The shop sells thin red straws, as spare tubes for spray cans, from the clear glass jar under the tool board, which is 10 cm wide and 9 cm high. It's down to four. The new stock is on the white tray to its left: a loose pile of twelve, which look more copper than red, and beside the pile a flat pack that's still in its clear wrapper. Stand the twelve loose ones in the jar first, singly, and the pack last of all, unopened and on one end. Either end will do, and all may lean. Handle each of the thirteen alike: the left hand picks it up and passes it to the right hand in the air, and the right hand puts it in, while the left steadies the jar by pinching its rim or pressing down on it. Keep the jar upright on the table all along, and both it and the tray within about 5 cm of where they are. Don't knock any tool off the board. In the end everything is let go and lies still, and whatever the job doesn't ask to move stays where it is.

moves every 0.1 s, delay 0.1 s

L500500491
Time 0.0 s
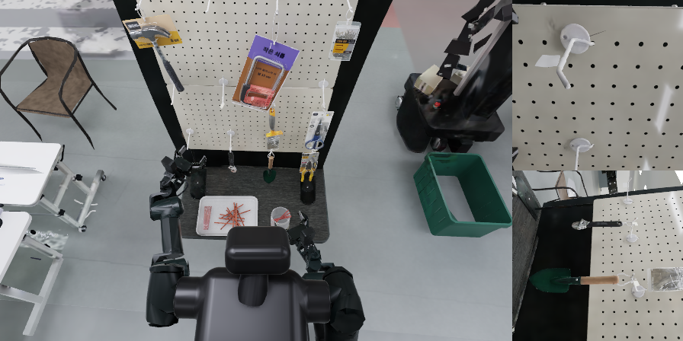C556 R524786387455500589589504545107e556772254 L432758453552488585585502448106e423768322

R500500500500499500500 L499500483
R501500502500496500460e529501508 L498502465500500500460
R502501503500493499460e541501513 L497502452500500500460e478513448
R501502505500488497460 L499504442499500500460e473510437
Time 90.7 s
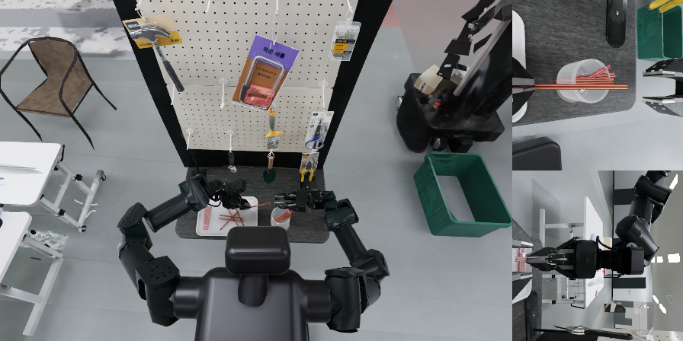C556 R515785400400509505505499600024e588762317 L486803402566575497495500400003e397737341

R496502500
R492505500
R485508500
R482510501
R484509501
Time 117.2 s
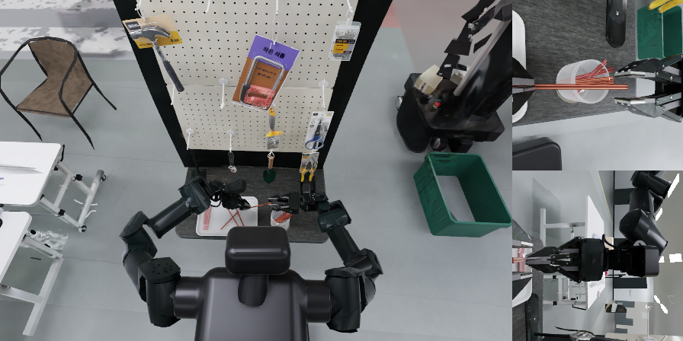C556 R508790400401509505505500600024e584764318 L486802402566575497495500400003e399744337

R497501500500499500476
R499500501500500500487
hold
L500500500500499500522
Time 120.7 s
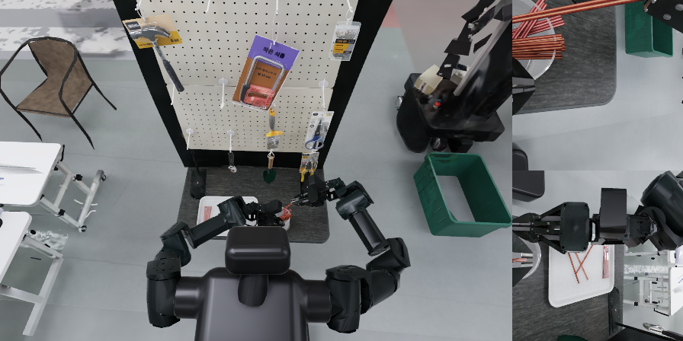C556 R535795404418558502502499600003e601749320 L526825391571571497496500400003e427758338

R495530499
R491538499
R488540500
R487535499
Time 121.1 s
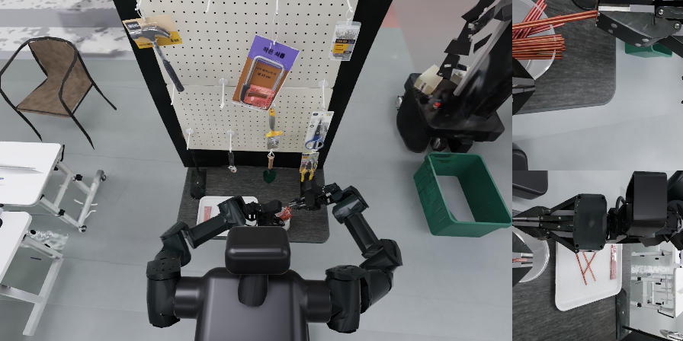C556 R533804404418558502502498600003e597752321 L526825391571570497496500400003e427758338

R488528499 Le498496504
R491519500 Le498495505
R493513500
R497506501499501500522
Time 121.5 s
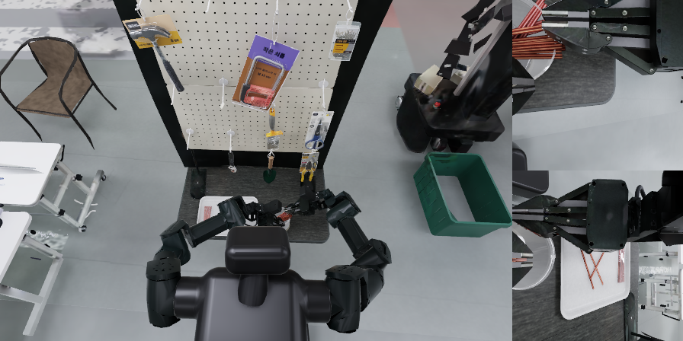C556 R529816404418558502502499600003e590756323 L526825391571570497496500400003e426757339

R498502500499501500522
R499501501500500500517
R499500500500500500505
hold
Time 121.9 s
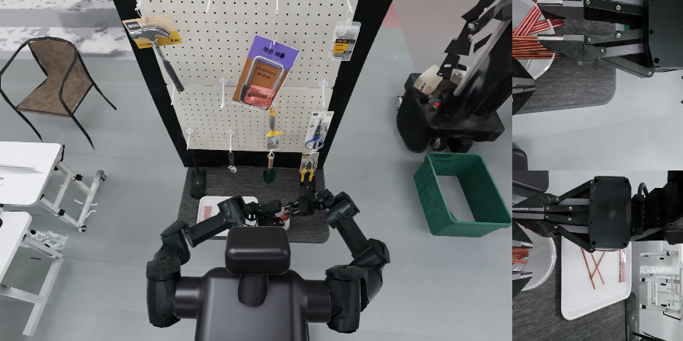C556 R528817404418558502502500600024e589757324 L525825391571570497496500400003e426757339

hold
hold
R504498500 L500500500500500500521
R506494500 L500500500500500500521
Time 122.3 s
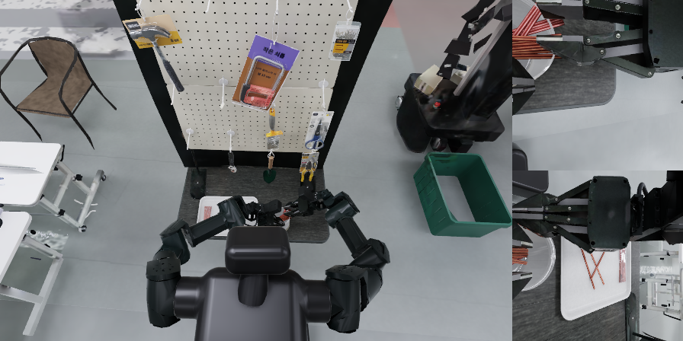C556 R528817404418558502502500600024e589757324 L525825391571570497496500400005e426757339

R509485499500500503500 L499493499500500500516
R510479499501500506500 L499485499500500500505
R509474497501501512500 L495477501
R504470495501501517500 L492473502
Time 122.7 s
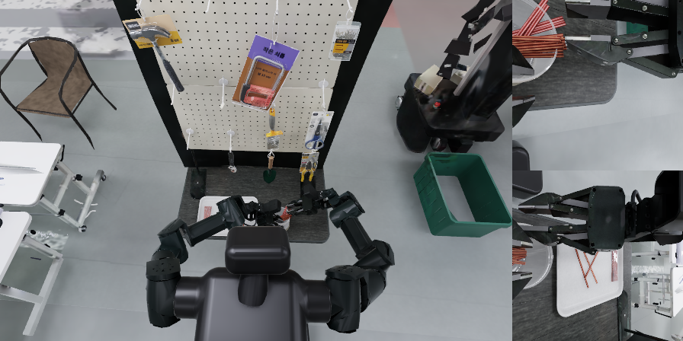C556 R531810403415552502503500600024e592756322 L524823390570571497496500400023e423756339

R503471494501501519500 L474481501500498501500
R503471494500501519500 L458489499500495502500
R502472493500501519500 L438497499500485508490
R502472494501501519500 L429499497499478512490
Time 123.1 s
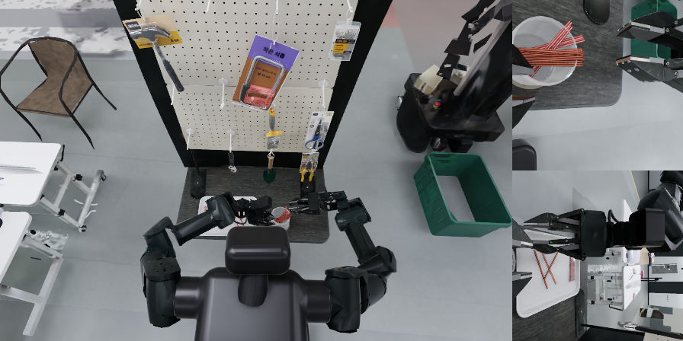C556 R532799401405530503503500600024e593758318 L514817391569572500500500400023e414753338

R502482496501501514500 L427500495497475513493
R501490498500501508500 L426503496496472514500
R500495499500501504500 L427515497494472514500
R500498500 L428525499492472513500
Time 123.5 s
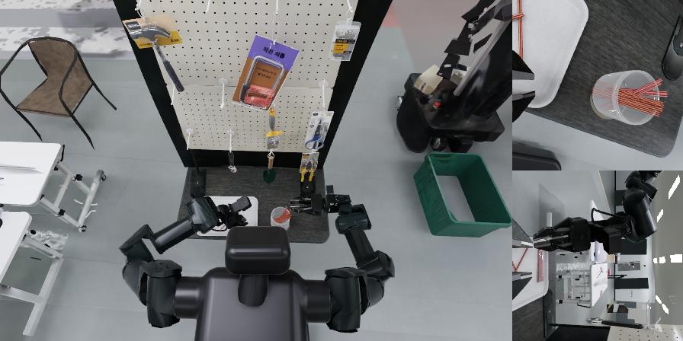C556 R532791399401510504504500600024e591760316 L482819391548586519537500407014e398752328

L433531500491473512500
L439532501490474510500
L463525500493482505500
L482517500496490502500
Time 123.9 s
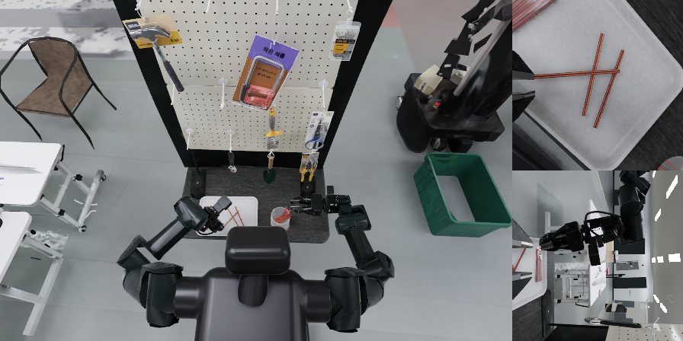C556 R532791399401509505505500600024e591760316 L453830391522595522570501428014e397756321

L496508499498496500500
L501502499
L503500499
L503500499
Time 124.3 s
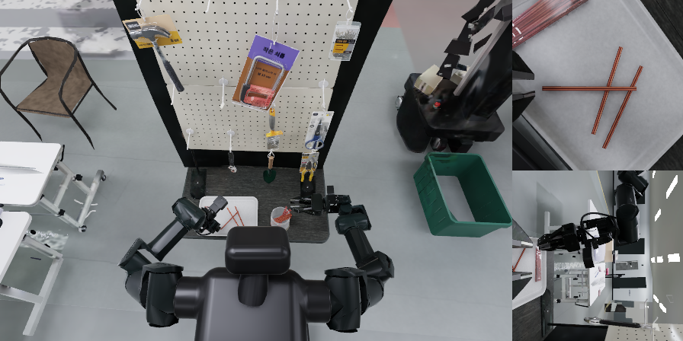C556 R532790399400509505505500600024e591760316 L448835391518596521576500435014e399758320

L502500499
L502499500
L502499500
L502499500
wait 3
L503503503
L507506507
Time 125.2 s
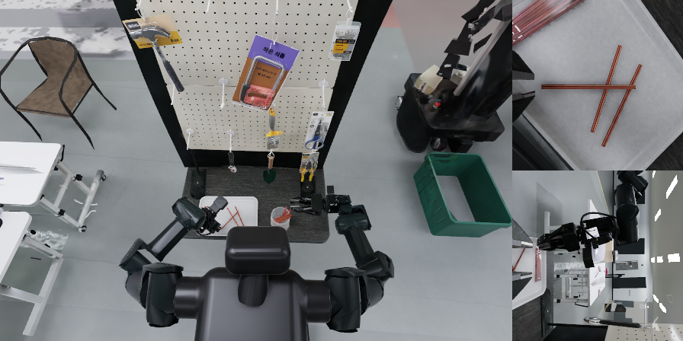C556 R532790399400509505505500600024e591760316 L449835391518596521576500435014e399758320

L510512512
L512515515
L509517511
L507517508
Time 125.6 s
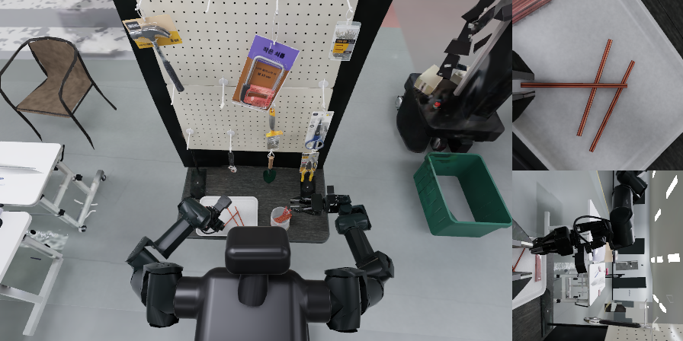C556 R532790399400509505505500600024e591760316 L453840395519596521576499435014e404759323

L502513504
L501509502
L499504502500500501486
L499501501500500501486e498496504
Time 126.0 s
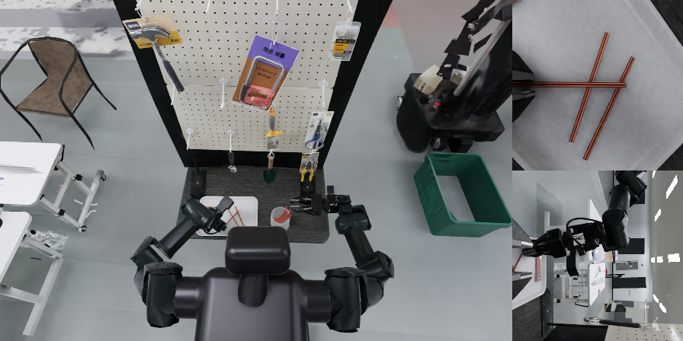C556 R532790399400509505505500600024e591760316 L454845397518596521576499435010e406760325

L499501501500500500494e497496503
L496501502
L497501501
L497501501
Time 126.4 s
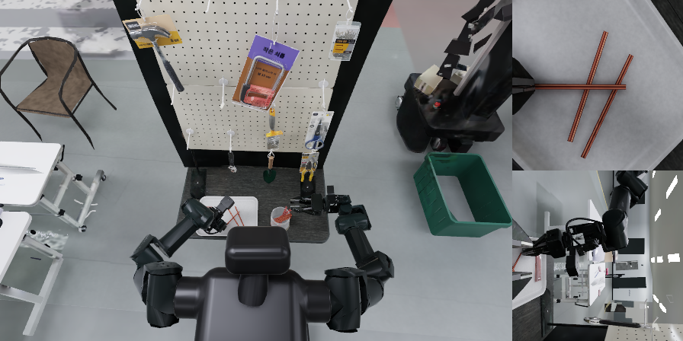C556 R532790399400509505505500600024e591760316 L455845397519596521576499435003e406759326

L498501500
L498501500
L498501500
hold
L498494500
L498488500
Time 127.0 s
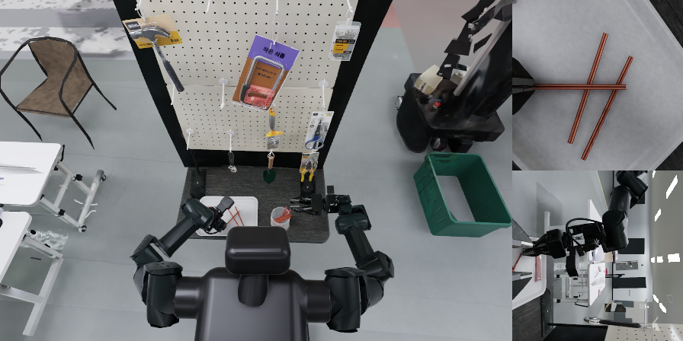C556 R532790399400509505505500600024e591760316 L454845397518596520576499435003e406759326

L505474501
L511465502
R495498500 L531449504504506497498
R490496501 L548439503507513494498
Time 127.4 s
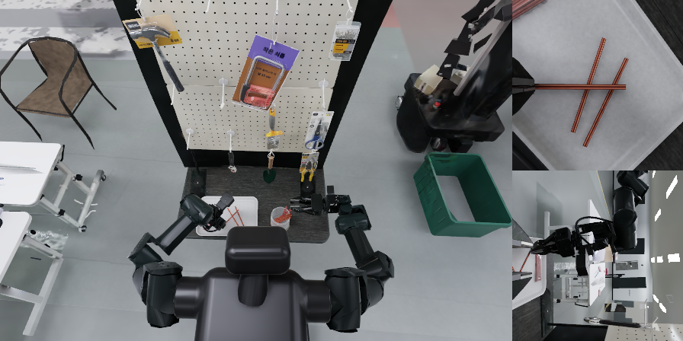C556 R532790399400509505505500600024e591760316 L454837396517597519576500435003e405758326

R481494501 L559435506511526487498e481470521
R475494500 L558439508513537483498
R472493500 L541450512512540483498
R473493500 L536458511509540481498
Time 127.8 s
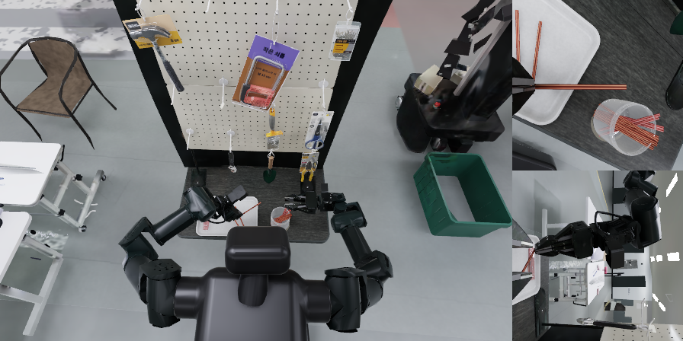C556 R526788400401508506506500600024e590761316 L477813397541589522550498413003e399748333

R476493500 L516478512505534484498
R480494500 L502494512503528486498
R488497500 L496503508500514493498
R495499499 L498502504500503498498
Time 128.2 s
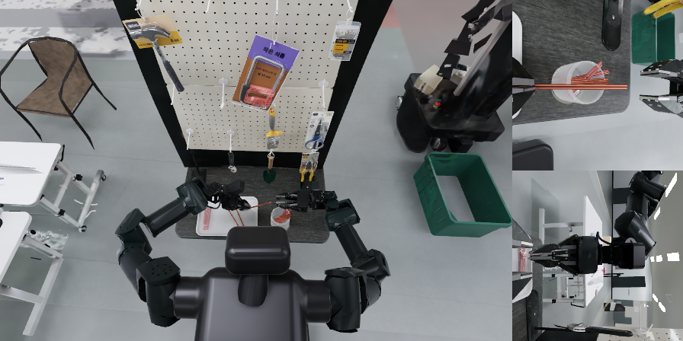C556 R516785401400508505505500600024e589761316 L486802402569572498498500400003e396740338

L504497500
R499501499 L503498500
R499502499 L502498500
R499502499 L502498499
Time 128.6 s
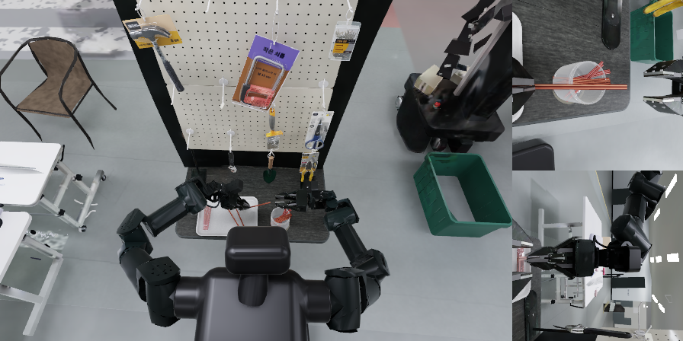C556 R516785401400508505505500600024e588762317 L486802402570571497496500400003e397740338

L502498499
L502499499
L501499500
hold
R496503500
R491505500
R484509500
R481511500
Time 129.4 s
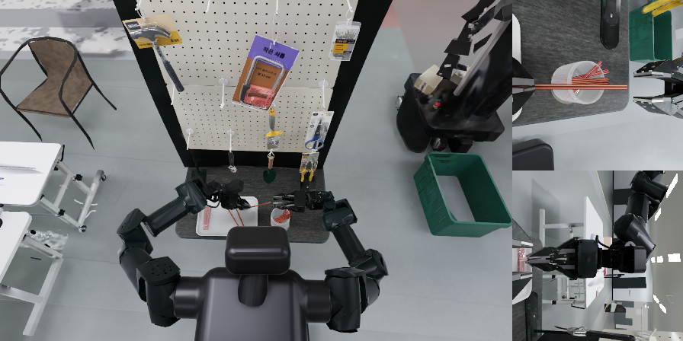C556 R514786400400509505505500600024e587762317 L486802402570571497496500400003e397740338

R484509500
R488507501
R494503502500500500476
R497501501500499500476
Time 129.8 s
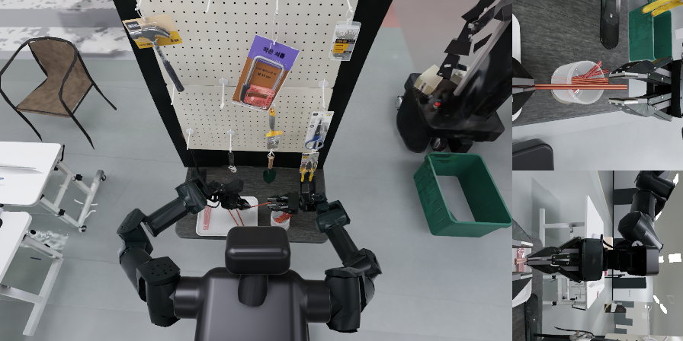C556 R508790400400509505505500600024e583764318 L486802402570571497496500400003e397740338

R500500501500500500487
hold
L499500500500500500522
L499500500500500500522
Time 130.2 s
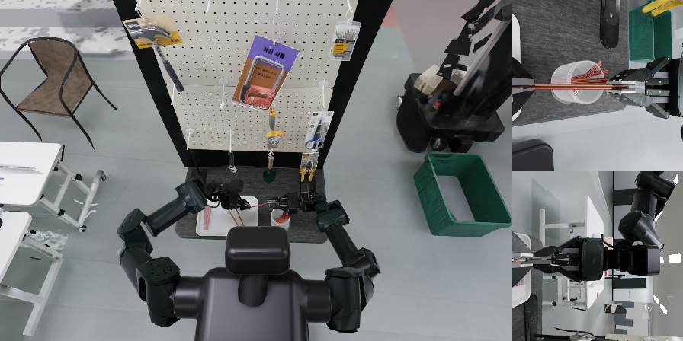C556 R507790401400509504505500600003e582764318 L486802402570571497496500400005e397740338

L498498500500500500516
L496497500
R509501501500500495498 L497497500
R518502502500499490498 L499497499
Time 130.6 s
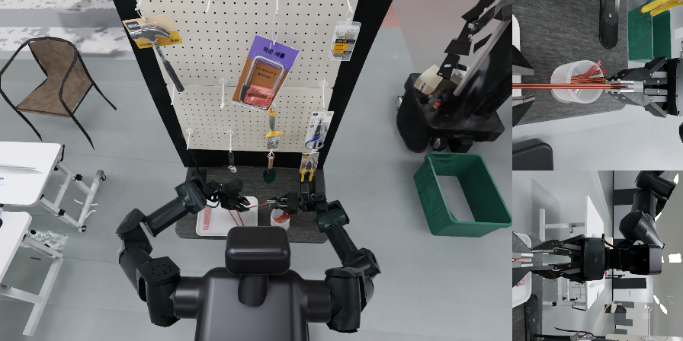C556 R507791400401510504504500600003e584763318 L486801402570571497496500400023e397740338

R531502503500499484498 L520507493
R537502503500499480498 L540517489
R541501504500499479498 L555525480
R541501504500499479498 L556528479
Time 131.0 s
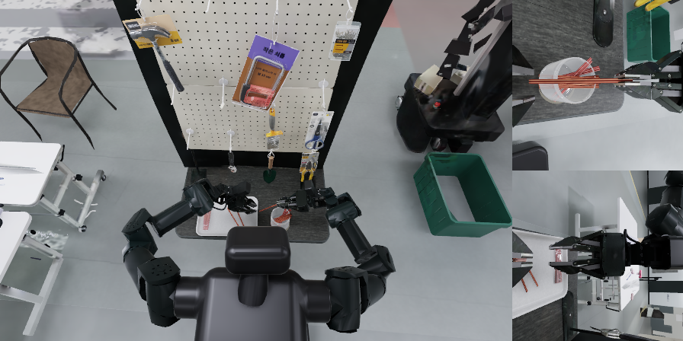C556 R518793401405530503504501600003e592758318 L493803401570571499496501400023e400742339

R537501503501499481498 L555529480
R532500503501499484498 L555528480
R517500501500499491498 L539521485
R506499501500500497498 L524514489
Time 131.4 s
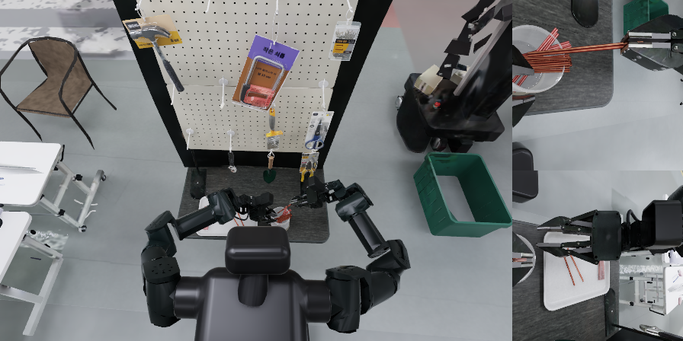C556 R534794402417556502503500600003e601750319 L518814393571571498496501400023e415750342

L508508497
L502505497
L498504500e502504497
L499503500
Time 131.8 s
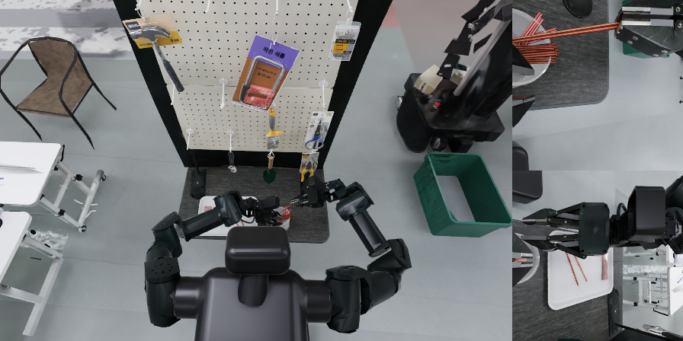C556 R535794402418557502503500600003e602749319 L523816391571571497495501400023e420752342

L500502499
L499502499
L499502500
hold
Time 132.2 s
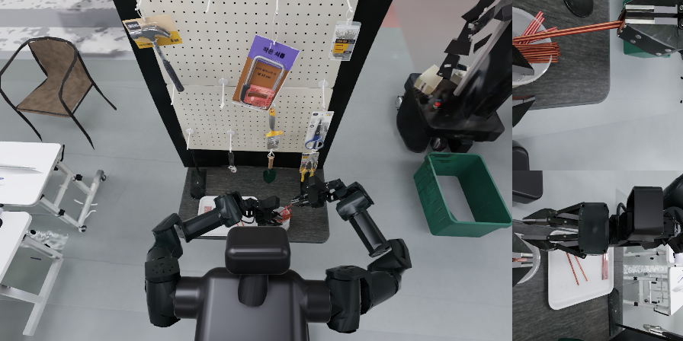C556 R535794402418557502503500600003e602749319 L523817391571571497495501400023e420753341

hold
hold
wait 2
L503506499
L506513499
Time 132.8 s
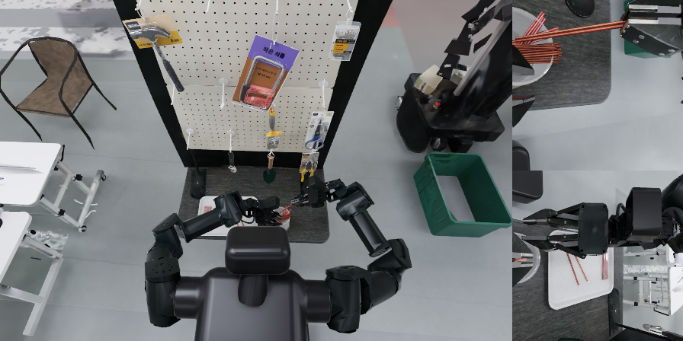C556 R535794402418557502503500600003e602749319 L522817391570571497496501400023e420753341

L508520498
L507523499
L504515499499500500477
L501506499499500500477
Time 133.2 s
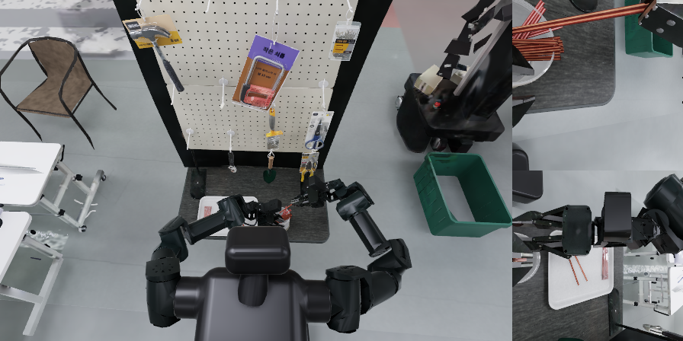C556 R535794402418557502503500600003e602749319 L525824391570571497496500400018e425755340

R500504500 L501501499500500500487
R500509500 L500501499
R497521500
R495530499
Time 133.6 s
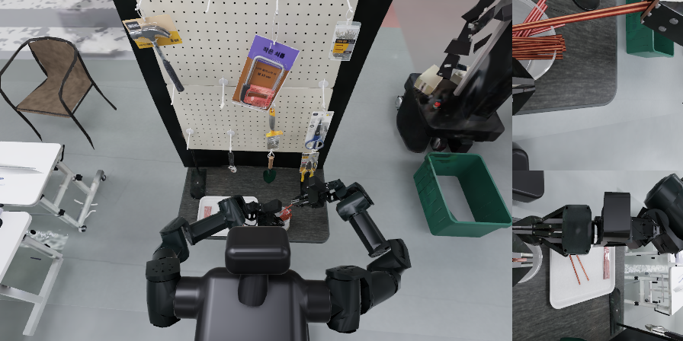C556 R535796403418558503503499600003e601750319 L525825391570571497496500400003e426755340

R491537498
R489540498
R486534498
R487528498
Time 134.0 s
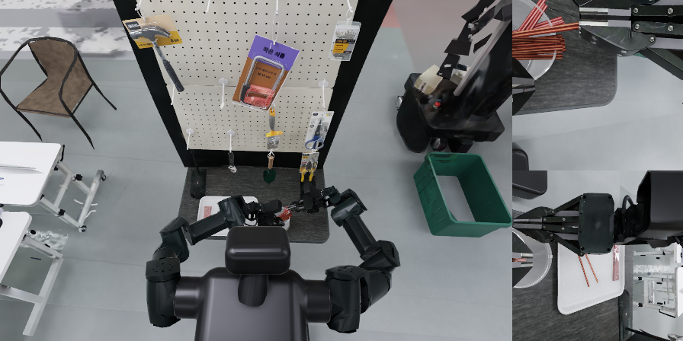C556 R532808403418557503503499600003e596754321 L525825391570571497496500400003e426755340

R490518500
R493512500
R497505501500500500522
R498502500500500500522
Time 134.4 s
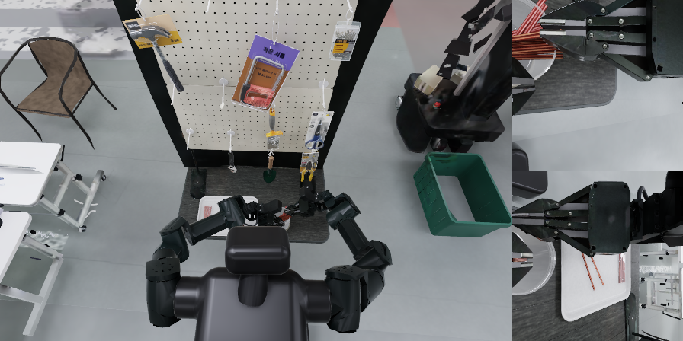C556 R528817403418558502503500600005e590757322 L525825391570571497496500400003e426755340

R499501500500500500517
R499501500500500500505
hold
hold
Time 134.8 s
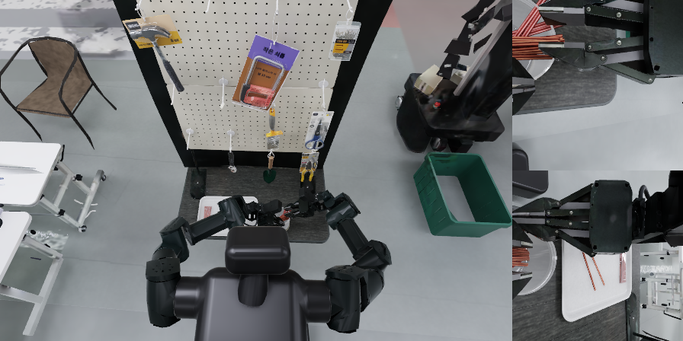C556 R528817403418558502503500600024e590757322 L525825391570571497496500400003e426755340

R502496500 L500500500500500500521
R506493499 L500500500500500500521
R510485499500500503500 L499493501500500500516
R512480498500500505500 L498484503
R509474497501500511500 L495476504
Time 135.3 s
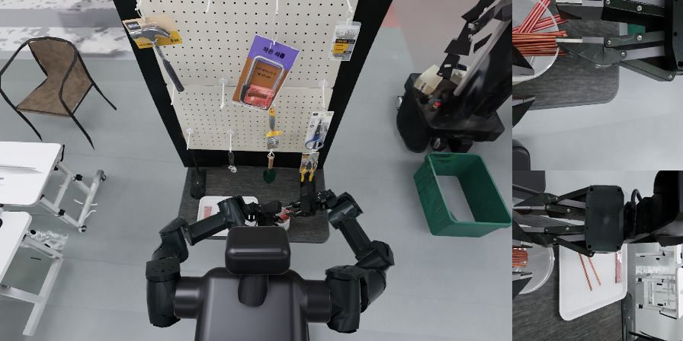C556 R530813402417556502503500600024e592756321 L525825390570571496496499400023e424755340

R504470496501501517500 L491472505
R504472495500501520500 L473479506501503502500
R504472495500501520500 L457487506502507505500
R502473496500502519500 L440495511505517516491
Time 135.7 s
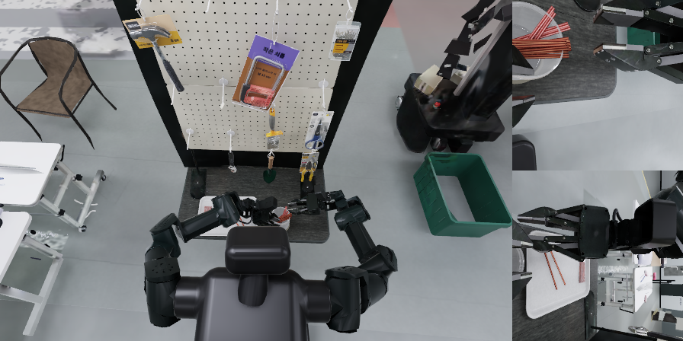C556 R531800400406533502503500600024e593757318 L517818390568573494492499400023e418751342

R502472496501501519500 L433496513507527525491
R502482497501501513500 L432500532512530528493
R502490498500501508500 L431508545515531528500
R502495499500500504500 L431519549518532528500
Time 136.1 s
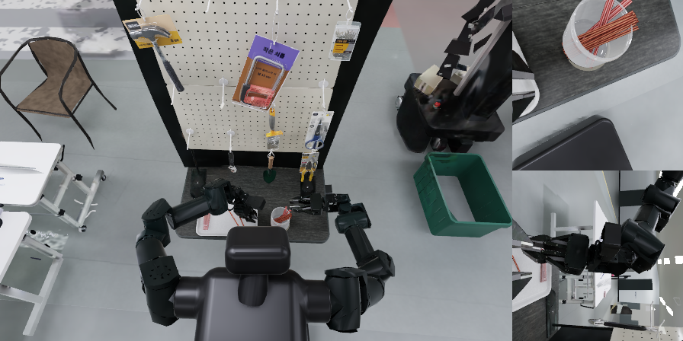C556 R532791399401511504504500600024e591760316 L489820396534592483455500411014e413739349

L433525550520532526500
L444529545520528521500
L455528542520525517500e518502504
L477517525512515510500
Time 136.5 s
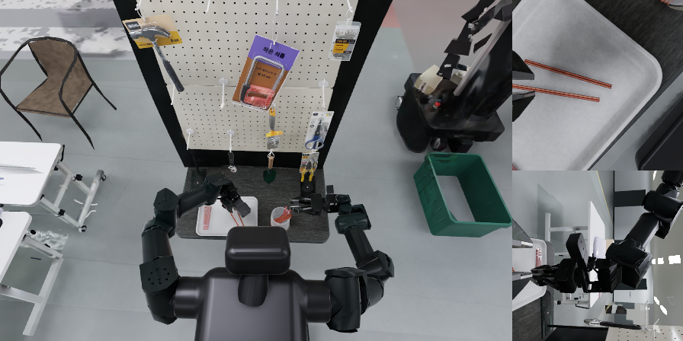C556 R532790399400509504504500600024e591760316 L463831416497600506420501440014e420734354

L494509510504505503500
L502503505
L501500502
L502498501
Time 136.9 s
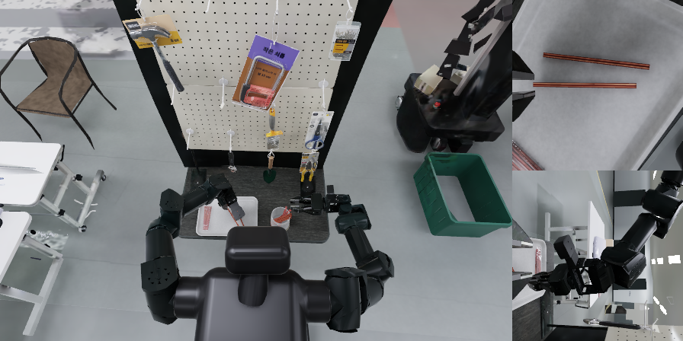C556 R532790399400509504504500600024e591760316 L459835420492599513415500447014e423735354

L503498501
L502498501
L502498501
L502498501
L501499502
L500499502
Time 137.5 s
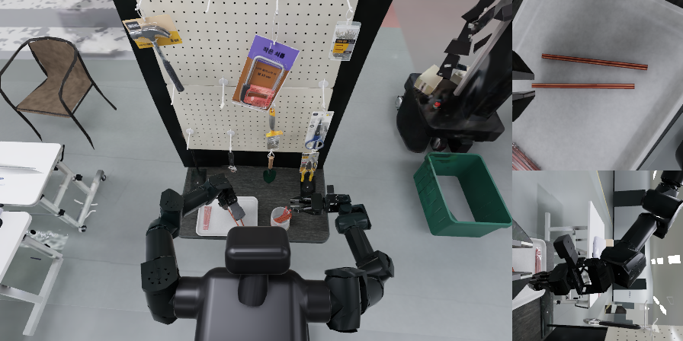C556 R532790399400509504504500600024e591760316 L459835420492599513415500447014e423735354

hold
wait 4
L503503496
L505506492
L508513485
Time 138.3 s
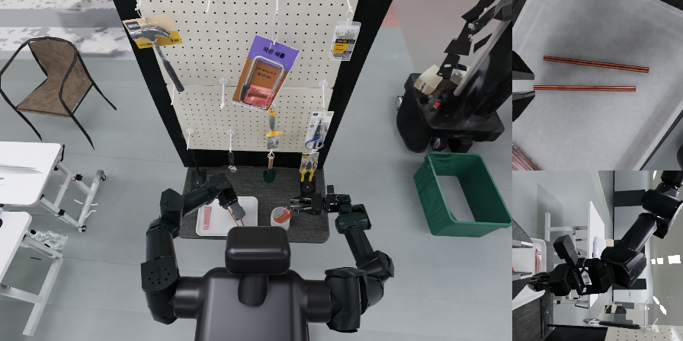C556 R532790399400509504504500600024e591760316 L460835420492599514415501448014e423735354

L508518481
L506521483
L504522488
L501517493
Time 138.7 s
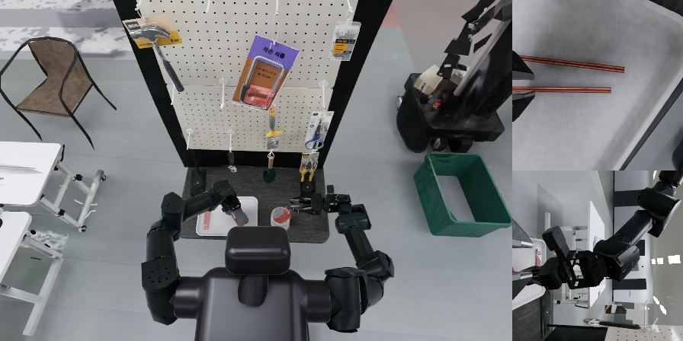C556 R532790399400509504504500600024e591760316 L463841415492599514415501448014e423738353

L499512495
L498507498499500501486
L499505497499501501486
L500503497499500500494
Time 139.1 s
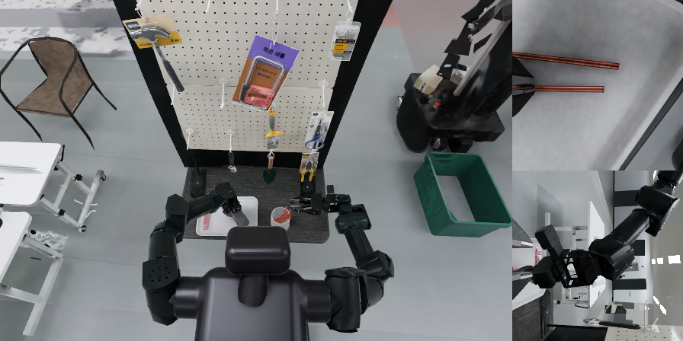C556 R532790399400509504504500600024e591760316 L464845415492599514415500448003e426740352

L499503497
L499503497
L500503497
L500502498
L500502498
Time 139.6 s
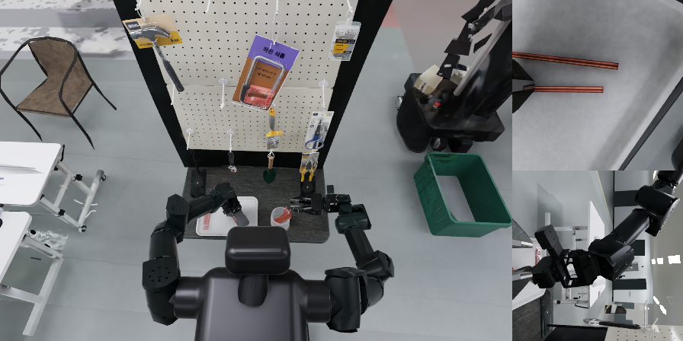C556 R532790399400509504504500600024e591760316 L463845415492599513415500448000e426740352

L500502498
L500502498
L500502498500500500514
L500502498500500500514
L499496497500500500511
